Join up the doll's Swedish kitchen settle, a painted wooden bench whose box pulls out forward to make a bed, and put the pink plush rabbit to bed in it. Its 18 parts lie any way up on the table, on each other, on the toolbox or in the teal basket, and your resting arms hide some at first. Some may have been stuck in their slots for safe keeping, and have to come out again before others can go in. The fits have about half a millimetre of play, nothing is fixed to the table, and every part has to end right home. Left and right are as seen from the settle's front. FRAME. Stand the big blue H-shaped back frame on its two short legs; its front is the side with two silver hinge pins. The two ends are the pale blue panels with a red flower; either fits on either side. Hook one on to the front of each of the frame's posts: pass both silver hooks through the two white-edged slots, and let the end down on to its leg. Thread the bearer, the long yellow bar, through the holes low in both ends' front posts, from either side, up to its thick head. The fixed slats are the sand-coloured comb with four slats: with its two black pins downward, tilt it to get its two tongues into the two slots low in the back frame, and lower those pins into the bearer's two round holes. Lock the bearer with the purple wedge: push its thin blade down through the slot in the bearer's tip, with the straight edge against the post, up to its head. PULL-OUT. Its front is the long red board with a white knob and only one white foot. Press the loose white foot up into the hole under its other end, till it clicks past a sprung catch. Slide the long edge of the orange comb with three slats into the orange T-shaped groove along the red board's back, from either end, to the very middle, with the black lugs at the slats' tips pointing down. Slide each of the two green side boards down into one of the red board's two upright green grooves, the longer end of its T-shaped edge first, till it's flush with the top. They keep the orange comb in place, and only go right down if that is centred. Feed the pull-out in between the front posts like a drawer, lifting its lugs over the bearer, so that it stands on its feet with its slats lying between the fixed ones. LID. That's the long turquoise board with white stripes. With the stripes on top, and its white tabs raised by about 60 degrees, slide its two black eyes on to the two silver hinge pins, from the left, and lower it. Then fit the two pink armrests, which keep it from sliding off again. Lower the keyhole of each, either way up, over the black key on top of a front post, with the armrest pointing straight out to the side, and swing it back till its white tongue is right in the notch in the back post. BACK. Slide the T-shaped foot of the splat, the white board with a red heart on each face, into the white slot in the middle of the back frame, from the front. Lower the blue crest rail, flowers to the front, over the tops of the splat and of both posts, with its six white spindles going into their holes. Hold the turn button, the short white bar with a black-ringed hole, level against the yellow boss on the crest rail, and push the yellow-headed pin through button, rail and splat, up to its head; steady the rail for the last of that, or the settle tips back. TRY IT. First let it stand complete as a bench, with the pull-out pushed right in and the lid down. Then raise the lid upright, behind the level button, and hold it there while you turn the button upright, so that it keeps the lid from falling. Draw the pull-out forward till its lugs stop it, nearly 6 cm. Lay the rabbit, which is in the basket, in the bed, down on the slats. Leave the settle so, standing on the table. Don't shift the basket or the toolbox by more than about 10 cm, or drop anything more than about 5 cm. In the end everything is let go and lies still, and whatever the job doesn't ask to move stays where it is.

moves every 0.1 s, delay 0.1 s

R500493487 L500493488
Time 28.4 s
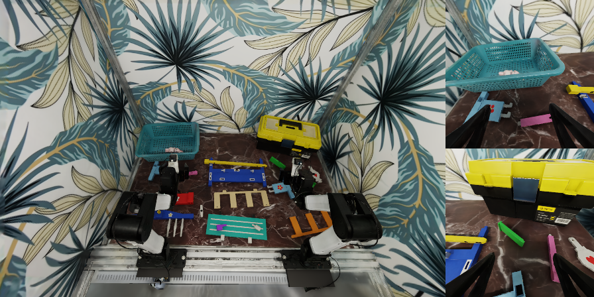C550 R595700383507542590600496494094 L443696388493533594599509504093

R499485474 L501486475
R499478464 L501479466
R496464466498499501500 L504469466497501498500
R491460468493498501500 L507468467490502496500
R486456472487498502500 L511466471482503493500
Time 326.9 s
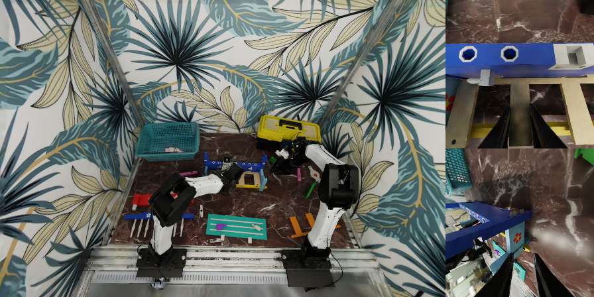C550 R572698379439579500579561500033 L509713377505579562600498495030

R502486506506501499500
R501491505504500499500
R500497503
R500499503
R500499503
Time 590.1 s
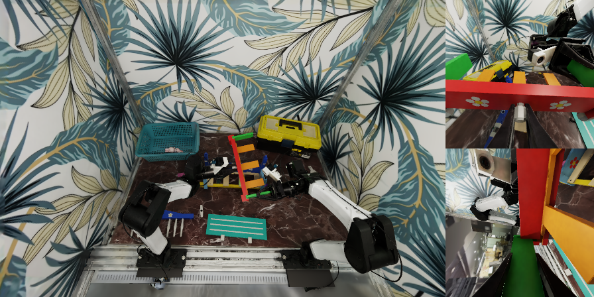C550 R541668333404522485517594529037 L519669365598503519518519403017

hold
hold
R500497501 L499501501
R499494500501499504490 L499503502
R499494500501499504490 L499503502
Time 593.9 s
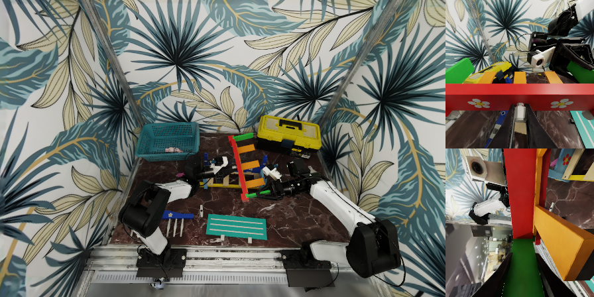C550 R541667333404526487523595521037 L519668365598501518518518403017

hold
R501501501500501500523
R502500503500501500523
R502500503500501500519
R501497502503500502500 L501503499496501500490
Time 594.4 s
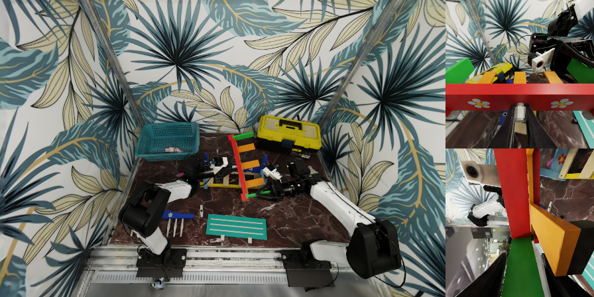C550 R541668333405527488525595517057 L519667365598500519518522404017

R499496501505499502500 L501505499495501501490
R499496501506498503500 L501505499495501501490
R499495500507498503500 L500505499495501501490
R499495500507498503500 L500504499496500501490
R499495500507498503500 L500504500496500500490
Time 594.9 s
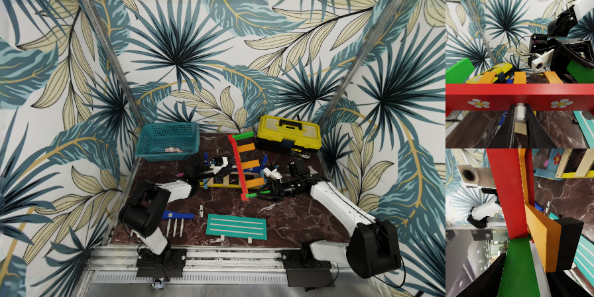C550 R542669333405528488527595515058 L519667365598501519518522404017

R499495500506498503500 L500503500
R499495499504498503500
R499495499502498503500
R499496499
R500497499
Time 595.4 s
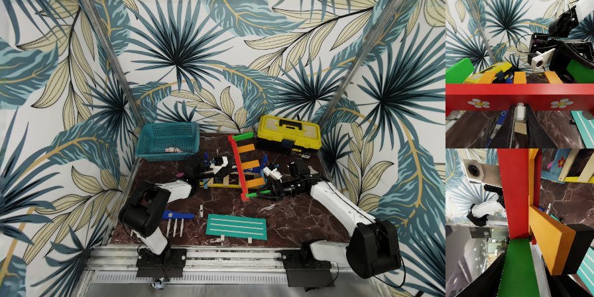C550 R542668333404527488524595521058 L519667365598501519518519403017

R500498500
hold
hold
hold
R500499502
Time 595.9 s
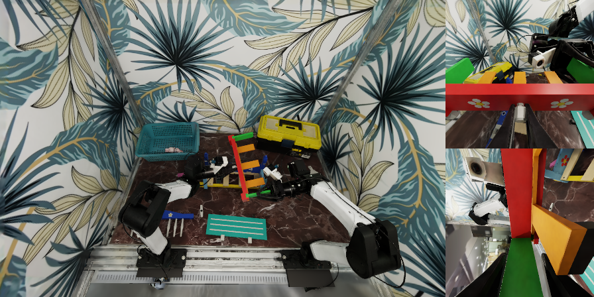C550 R541668333404526487523595521058 L519667365598501519518519403017

R500500502
hold
hold
hold
hold
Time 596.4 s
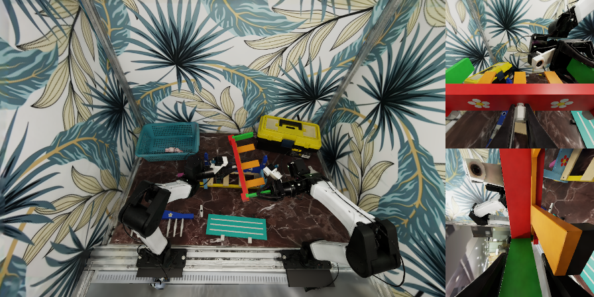C550 R542668333404526487523595520058 L519667365598501519518519404017

L500502500
L500502500
L500502500
R507498502 L500502500
R514496503 L500502500
R520495502 L500502500
R522496496 L500502500
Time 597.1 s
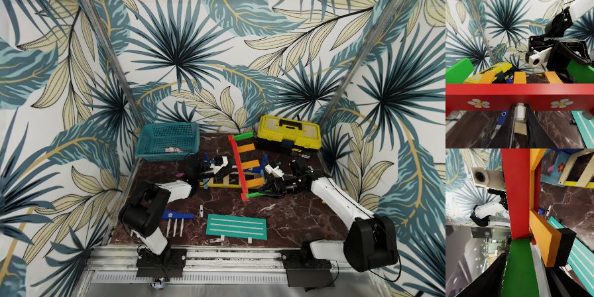C550 R544667336404526490524595522058 L519667365598501519518519404017

R522496491 L500502500
R522494489 L500502500
R516490497507496500482
R511486505514495499482
R507486513521494497491
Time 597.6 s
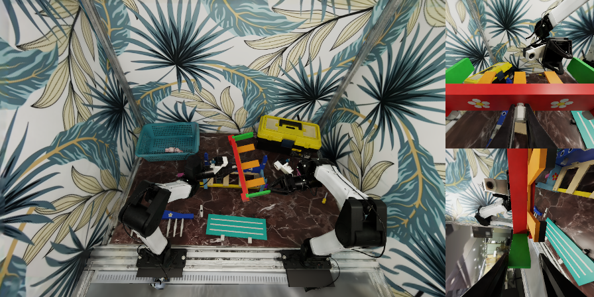C550 R553664339404526492523594526046 L519667365598501519518519404017

R508490518522494496500
R509497521522494495500
R510501523521494494500
R511506524521493493500
R512508525522492493500
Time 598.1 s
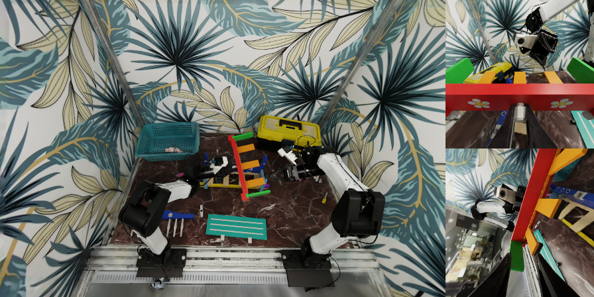C550 R556658351405530496523579556041 L519667365598501519518519404017

R513513526522491493500
R513517526522490493500
R513520525522490492500
R513522525522490492500
R513524525522490492500
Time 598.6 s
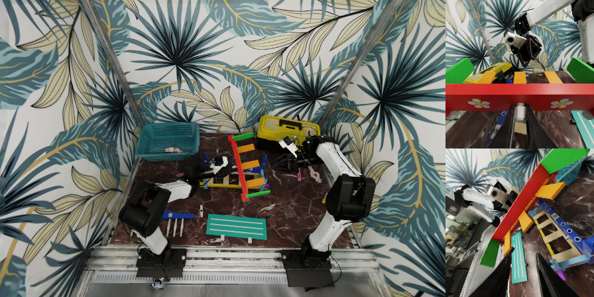C550 R561662365407537499522556580041 L519667365598501519518519404017

R513526527523490492500
R512531528523491492500
R512534529523491492500
R511537527522491492500
R510537525520492492500
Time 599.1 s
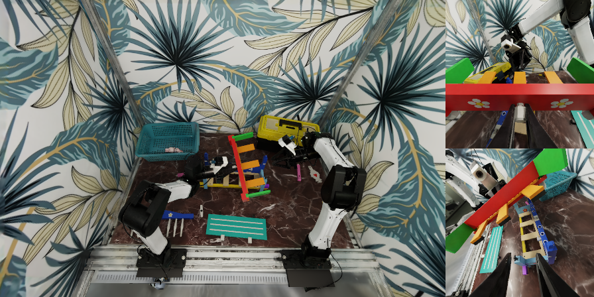C550 R565670377410543502516528595041 L519667365598501519518519404017

R508531518515494493500
R507528514512495494500
R506524511509496495500
R506524509507497495500
R505522507505497495500
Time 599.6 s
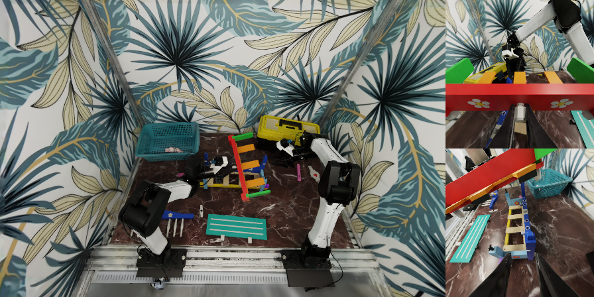C550 R568679384412547506511507599041 L519668365598501519518519403017

R504519505503498496500
R503518503501498496500
R503518503501498496500
R504517502500498497500
R504517502500499497500
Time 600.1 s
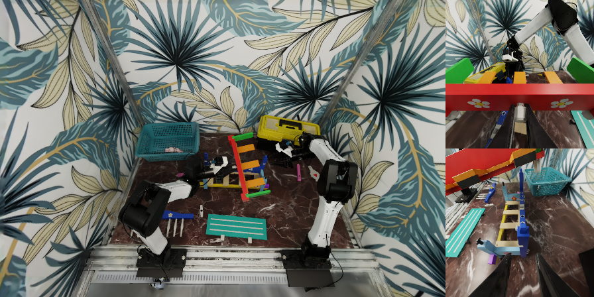C550 R569684387413549507508500600041 L519668365598501519518519403017

R503515501499499497500
R502512499499499497500
R502511497497499497500
R501510496496500497500
R501510496496500498500
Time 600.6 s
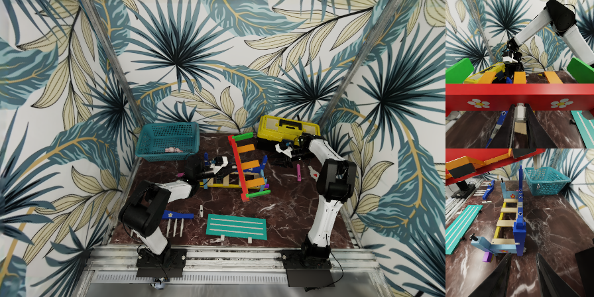C550 R569685388413549508507496600041 L519668365598501519518519403017

R501509496496500498500
R501508496496500498500
R500507496496500499500
R500505496496500499500
R499503496497500500500
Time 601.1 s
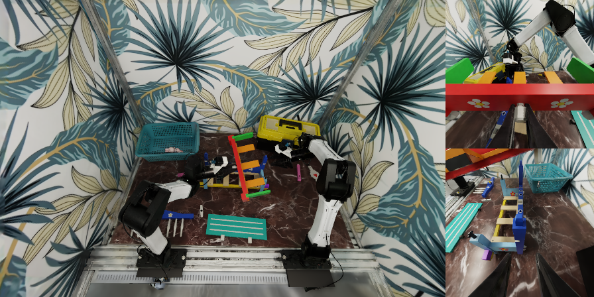C550 R570687388414551508507497600041 L519668365598501519518519403017

R499502496
R499501497
R499500498
hold
hold
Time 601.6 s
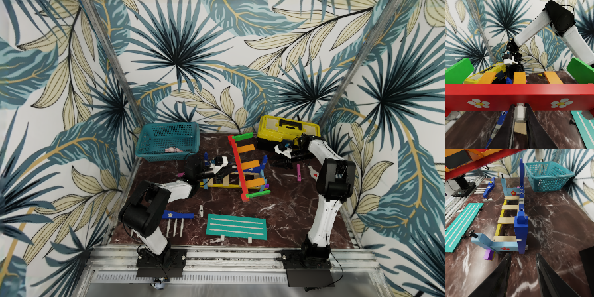C550 R570688387414551506507499600041 L519668365598501519518519403017

hold
hold
L512483494496498499490
L525467489492496497490
L534454484487494496490
L535441484486492494490
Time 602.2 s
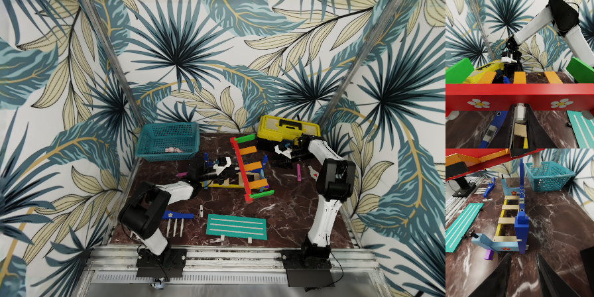C550 R570688387414551506507499600041 L524667362598504520519512403017

L529445490484488494490
L524458494480485495490
L520476497478483497490
L517486498477482498490
L513491499478481499490
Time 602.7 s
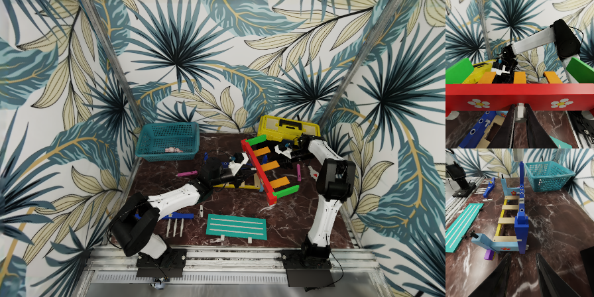C550 R570688387414551506507499600041 L538657354596508527528489405017

L510489499480480498490
L507489499483480498490
L505490499485479498490
L503494498486479498490
L501497498487478498490
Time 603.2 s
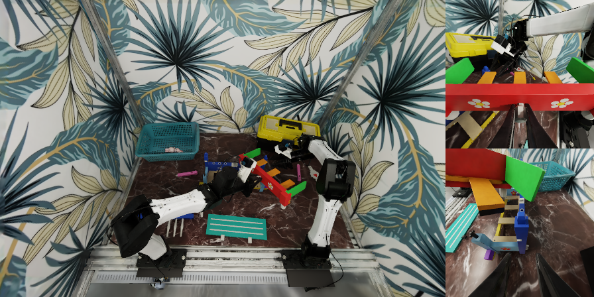C550 R570688387414551506507499600041 L543666349587527542549468419017

L499500497488476499490
L497503497489475500490
L495505496491474501490
L493509496493474501490
L490509497496475502490
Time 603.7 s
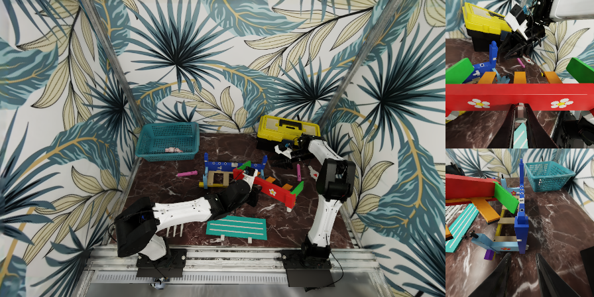C550 R570688387414551506507499600041 L543675343572542555569461439017

L488507498498476502490
L485506499500476502490
L484507498502476502490
L480511496505475504490
L475516495508474506490
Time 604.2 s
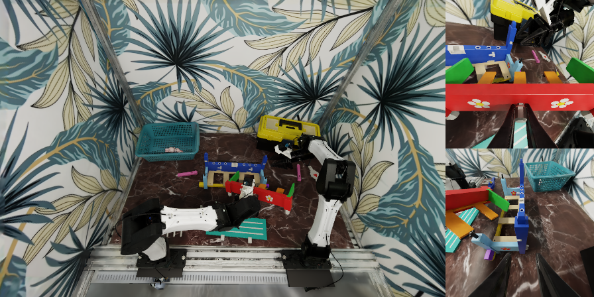C550 R570688387414551506507499600041 L539684338554550568584466459017

L469521496511473508490
L464525497514473510490
L460527499516474511490
L459525500518476512490
L467512503516482509490
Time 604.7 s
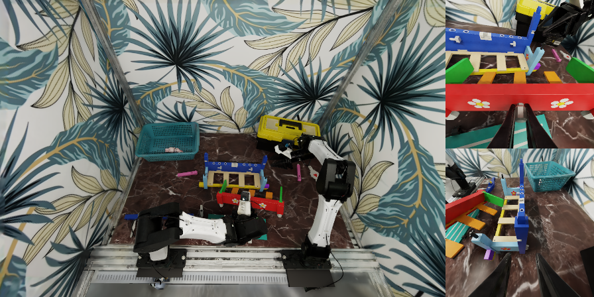C550 R570688387414551506507499600041 L532697333530549582595479477017

L469507504517484508490
L472505504517486507490
L474504503516488508490
L476505502515490508490
L478501503515492507490
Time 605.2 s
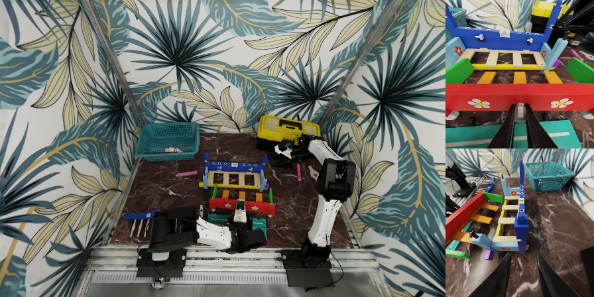C550 R570688387414551506507499600041 L526705333516541590599489487017

L480499503515492507490
L481498503514493507490
L483496502513493507490
L483495502513494506490
L483497502513494507490
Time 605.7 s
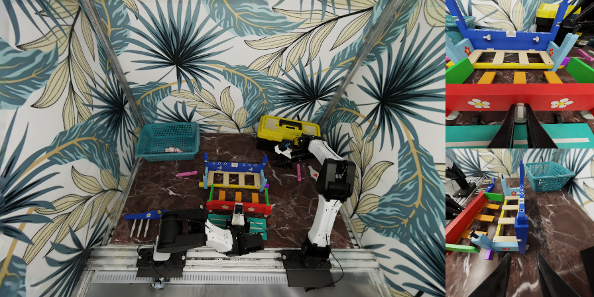C550 R570688387414551506507499600041 L523709333511535593599493490017

L483498502512494507490
L484497502511495507490
L486495501509496506490
L487494501508496505490
L487494501507496505490
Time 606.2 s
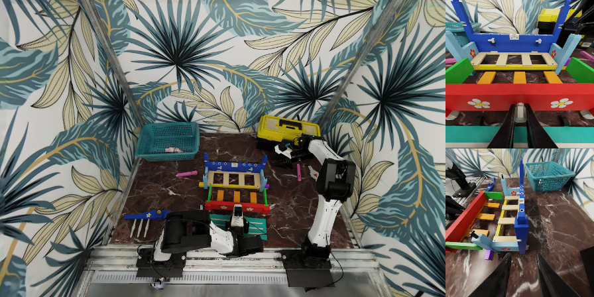C550 R570688387414551506507499600041 L521710333509531595600496492017

L487494501507497505490
L488495501507497506490
L489495501507497506490
L492494501506497505490
L494493501505498503490
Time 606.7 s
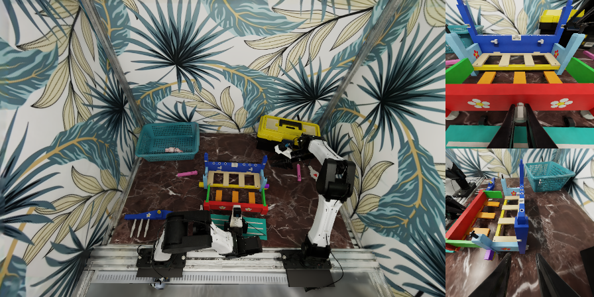C550 R570688387414551506507499600041 L519710333507529596600498494017

L497493501504499502490
L499495501
L500497500
hold
hold
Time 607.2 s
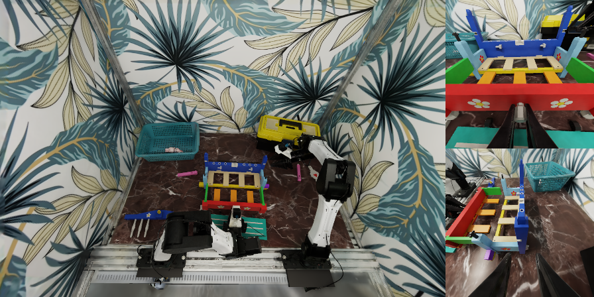C550 R570688387414551506507499600041 L518709333504524597600501495017

hold
hold
hold
hold
hold
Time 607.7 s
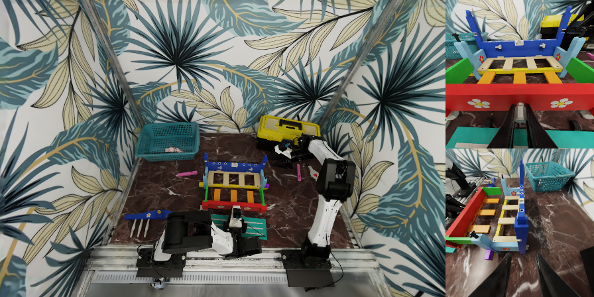C550 R570688387414551506507499600041 L518709333505524597600501495017

hold
R491504500
R483507500
R480509499500499499500
R481504500
R485500502
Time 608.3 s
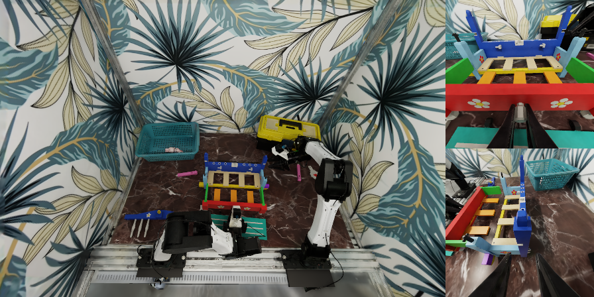C550 R566691387414551505506501600041 L518709333505524597600501495017

R489501502
R490501501
R490498501
R490496501503500499500
R492495501503500499500
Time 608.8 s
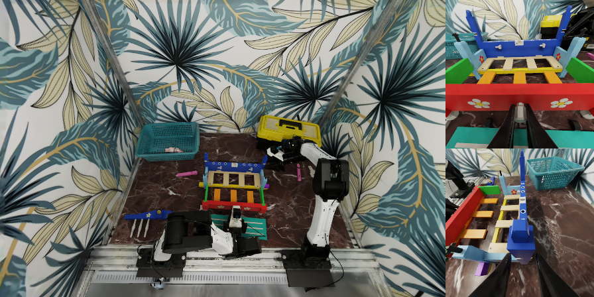C550 R561694387414551504506502600041 L518709333505524597600501495017

R493495500503500499500
R492495500503501499500
R494495500503500499500
R495492500504500499500
R497489501505500499500
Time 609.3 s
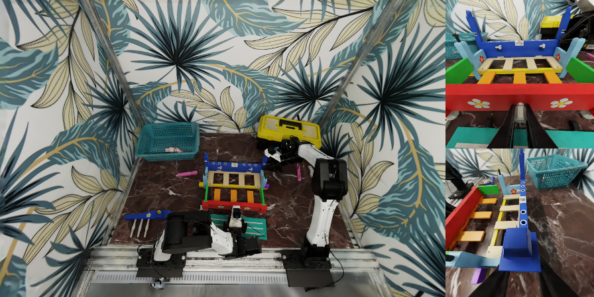C550 R559696387414551504506504600041 L518708333505524597600501495017

R498489501504500499500
R498489500504500499500
R498489500504500499500
R499491500504500499500
R500495500
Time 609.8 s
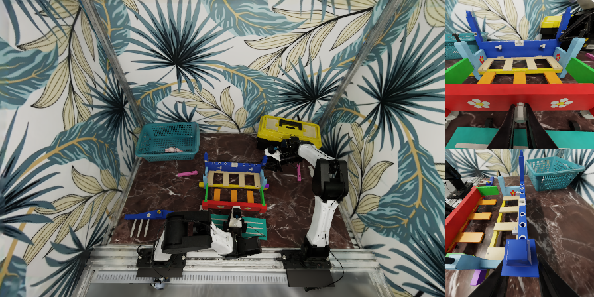C550 R559694387414551505507501600041 L518708333505524597600501495017

hold
R501504499
R501503499
R501503500
hold
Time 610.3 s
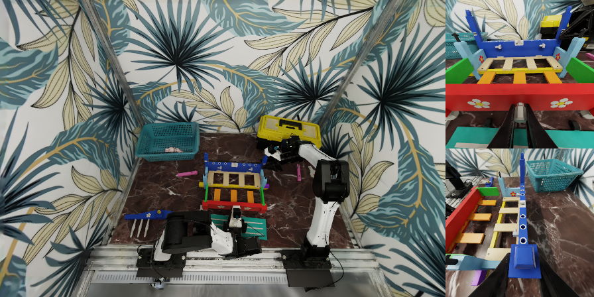C550 R558693387414551506507499600041 L518709333505524597600501495017

R500501500500500500460
R500501500500500500460
R500501500500500500482
R500501500500500500483
R500500500500500500483
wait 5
L499497503500499499490
L498495506500499497490
L498495506
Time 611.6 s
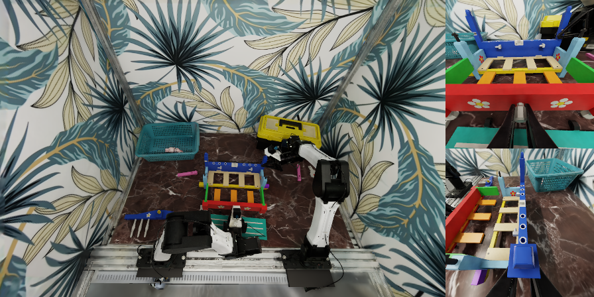C550 R559693387415552506507499600018 L518708333505525597600501495017

L499497505
L501499504
L500500504
L500500504
L500500503
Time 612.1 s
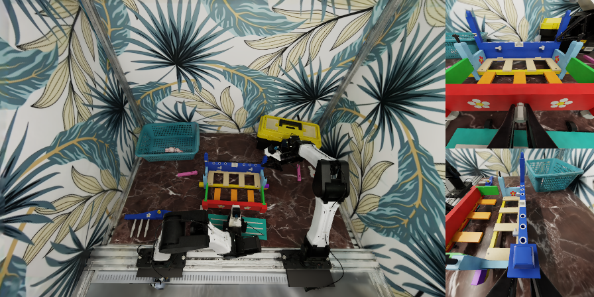C550 R559693387415552506507499600018 L518707333506524597600499494017

L500500503
hold
hold
hold
hold
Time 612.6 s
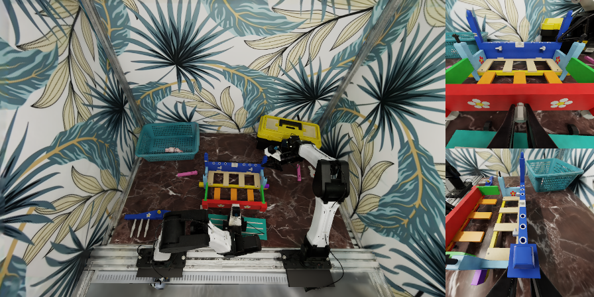C550 R559693387415552506507499600018 L518707334505524597600498495017

hold
L500501503
L500501506
L500501506
L500501505
L501500503
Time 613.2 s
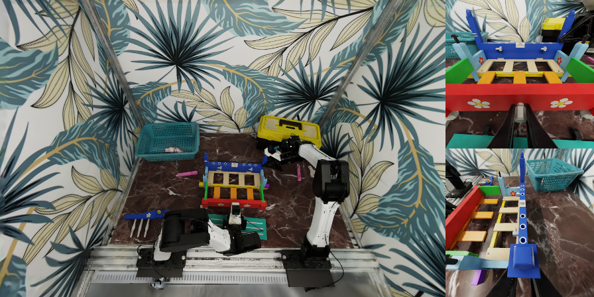C550 R559693387415552506507499600018 L518707336505524597600498496017

L501501503
L501501504
L501501506
L501501507
L501501508
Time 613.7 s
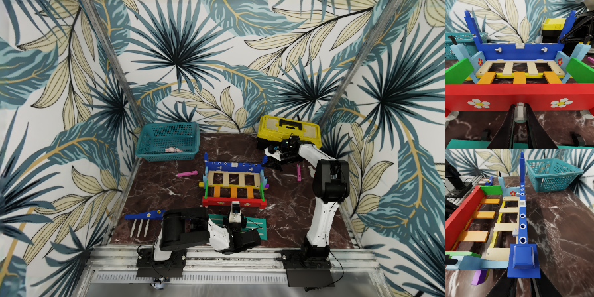C550 R559693387415552506507499600018 L518707338505524597600499496017

L502501506
L502501503
L502501501
L502502500
L501502500
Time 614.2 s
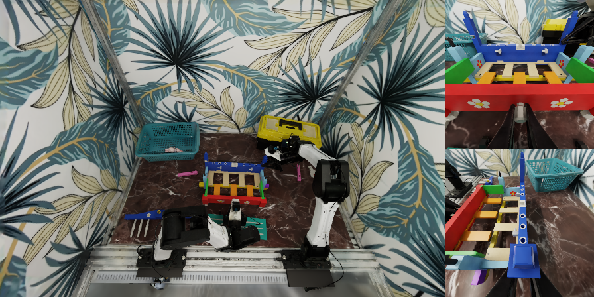C550 R559693387415552506507499600018 L518707340505524597600499496017

L501502500
L501502499
L501502500
hold
hold
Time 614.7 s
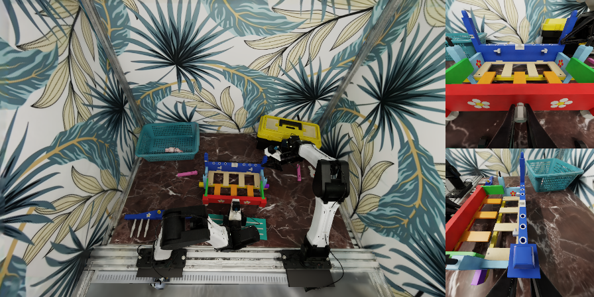C550 R559693387415552506507499600018 L518707340505524597600498495017

hold
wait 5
L500501503
L500501506
L500500508
L500500509
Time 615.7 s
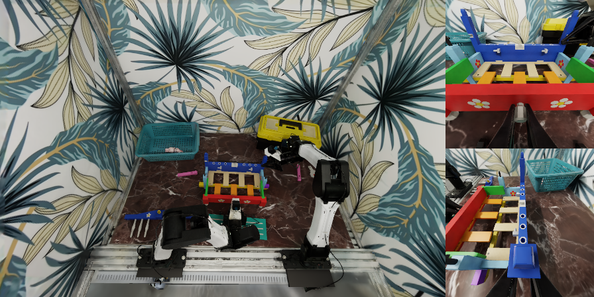C550 R559693387415552506507499600018 L518707341505524597600498495017

L501500508
L502500506
L502500506
L502500507
L501500508
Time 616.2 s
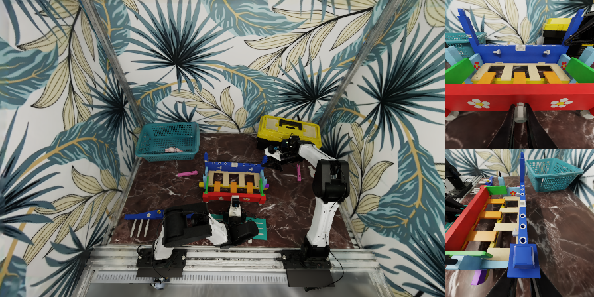C550 R559693387415552506507499600018 L518707344504524597600498496017

L502500508
L502500508501501500490
L502500507
L502499504
L502498502
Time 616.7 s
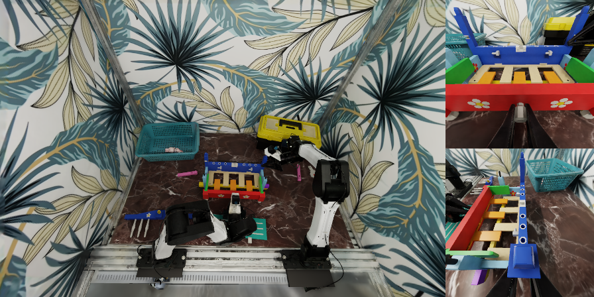C550 R559693387415552506507499600018 L518708347504524597600499496017

L502498500
L502498500
L502499500
hold
hold
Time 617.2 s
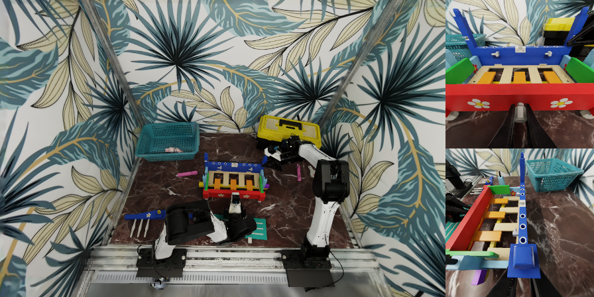C550 R559693387415552506507499600018 L518707348504523597600499496017

hold
hold
hold
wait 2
L500503501
L500505502
